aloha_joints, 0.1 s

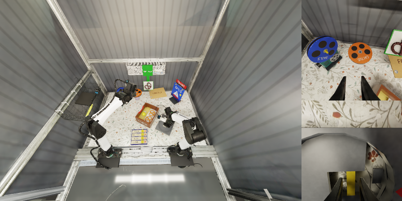R joints 15 89 43 -36 -6 -45, 249 -215 21, 11 15 -98, 87 -49 2, 28. L joints -33 103 104 -43 -35 -27, 457 127 313, 83 15 -54, 18 -98 0, 23. Camera -135 -67 901, 63 1 -78, -2 -100 -2
[-0.573, 1.789, 1.815, -0.744, -0.618, -0.468, 0.25, 0.262, 1.554, 0.755, -0.629, -0.096, -0.785, 0.30]

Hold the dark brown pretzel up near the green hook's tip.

[-0.595, 1.839, 1.804, -0.591, -0.571, -0.199, 0.24, 0.262, 1.361, 0.711, -0.630, -0.098, -0.775, 0.30]
